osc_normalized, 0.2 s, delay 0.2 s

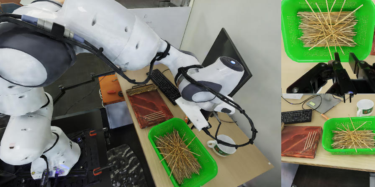R 604 -111 326, 0 0 -100, -12 99 0, 24. Camera 249 -327 875, 25 62 -74, 95 -31 6

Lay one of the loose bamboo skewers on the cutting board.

[-0.045, -0.021, -0.147, -0.003, 0.028, 0.048, 0.45]
